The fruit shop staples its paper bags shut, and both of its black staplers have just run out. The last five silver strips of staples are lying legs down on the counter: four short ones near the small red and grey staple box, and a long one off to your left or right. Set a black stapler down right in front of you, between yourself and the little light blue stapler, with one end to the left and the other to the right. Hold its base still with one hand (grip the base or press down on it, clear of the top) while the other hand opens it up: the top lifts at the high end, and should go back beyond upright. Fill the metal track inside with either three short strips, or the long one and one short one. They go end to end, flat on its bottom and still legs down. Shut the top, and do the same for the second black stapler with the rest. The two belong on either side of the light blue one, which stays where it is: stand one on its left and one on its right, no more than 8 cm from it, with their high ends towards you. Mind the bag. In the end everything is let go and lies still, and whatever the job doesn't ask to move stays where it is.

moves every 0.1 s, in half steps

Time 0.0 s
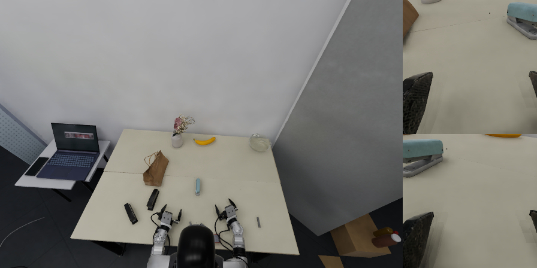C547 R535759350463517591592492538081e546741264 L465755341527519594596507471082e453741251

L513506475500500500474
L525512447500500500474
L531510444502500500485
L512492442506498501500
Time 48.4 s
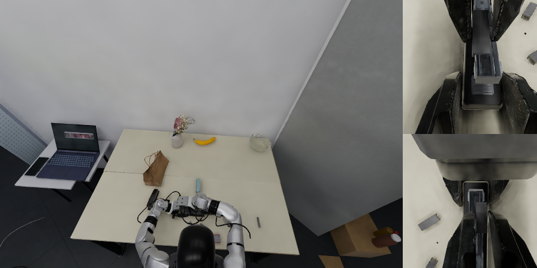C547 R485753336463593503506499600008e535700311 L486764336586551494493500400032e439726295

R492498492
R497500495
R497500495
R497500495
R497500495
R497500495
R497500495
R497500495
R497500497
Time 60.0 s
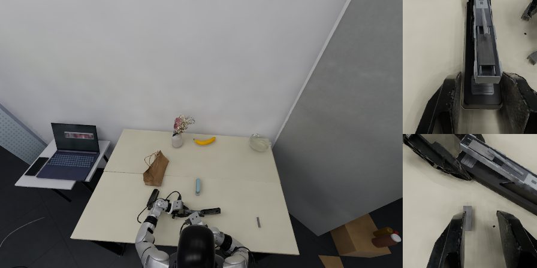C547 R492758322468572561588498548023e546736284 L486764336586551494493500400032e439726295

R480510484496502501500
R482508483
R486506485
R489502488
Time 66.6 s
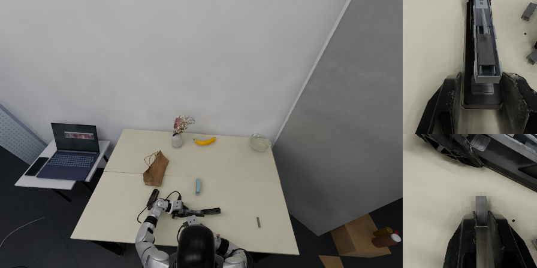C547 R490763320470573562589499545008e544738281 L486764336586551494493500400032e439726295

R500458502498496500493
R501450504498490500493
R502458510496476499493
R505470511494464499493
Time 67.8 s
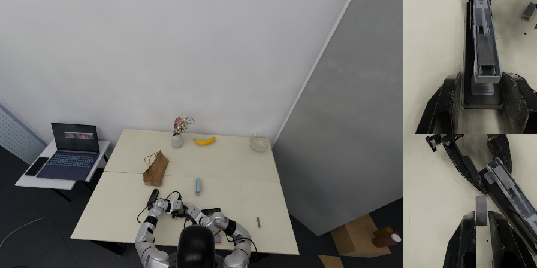C547 R490753325448577536559502581008e550724296 L486764336586551494493500400032e439726295

R513496522501486496492
R513494522501486496492
R513496520501486496492
R513496522501486496492
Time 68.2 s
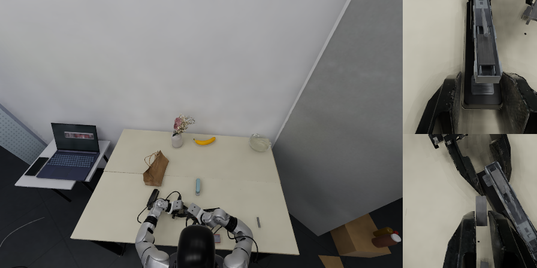C547 R490752326445578530549502587008e552720298 L486764336586551494493500400032e439726295

R513496522502486498492
R513496524502486498492
R511494524503486497492
R510494525503484497492
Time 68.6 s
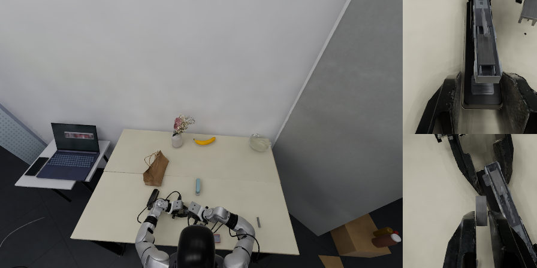C547 R491752328443579522539502592008e553716301 L486764336586551494493500400032e439726295

R511492524503484497492
R512492526503484497492
R512492526503482497492
R510492528503482497492
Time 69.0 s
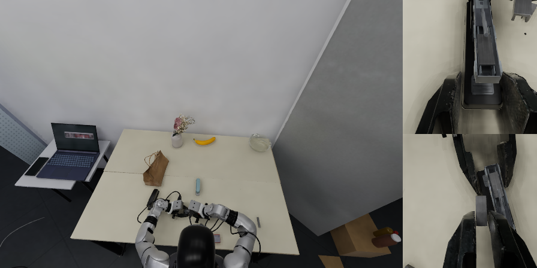C547 R492752329442580514527503596008e554711303 L486764336586551494493500400032e439726295

R512494528503480497492
R513494530503480497492
R515498530503480497492
R513500530505480497492
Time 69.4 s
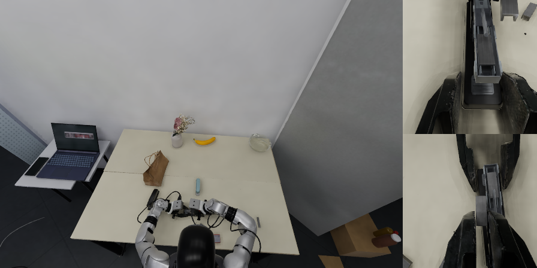C547 R493752331442581504513504599008e553707304 L486764336586551494493500400032e439726295

R512500528505484497492
R509496523506492499492
R504492518506498501492
R501490516507500503492
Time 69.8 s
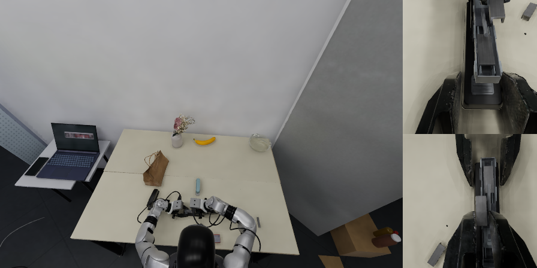C547 R494753332443582501507503600008e552706305 L486764336586551494493500400032e439726295

R501488516507502503492
R501488516
R503490516
R503490514
R503490514
R503490514
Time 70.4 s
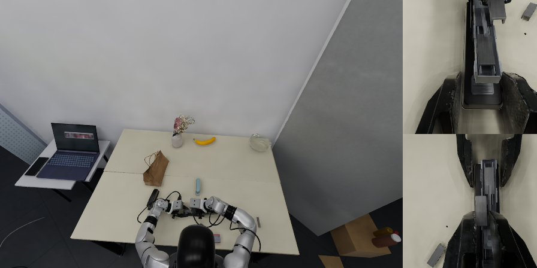C547 R494753332443582501506503600008e552706305 L486764336586551494493500400032e439726295

R503488516
R503490516
R503490516
R503490516
R503490516
R503490516
R503490514
R502492510
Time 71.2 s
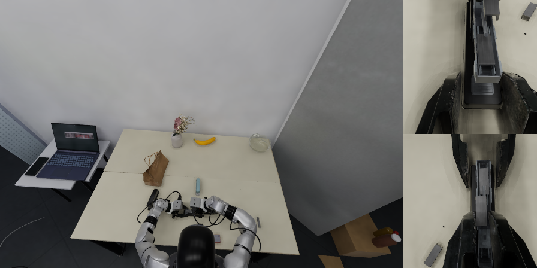C547 R494753333442582503507502600008e553706305 L486764336586551494493500400032e439726295

R503494505
R503496505
R503496505
R501496504
R501496504
R501496504
R501496504
R503496503
R501502504
R501508506
R501508506
R500508500
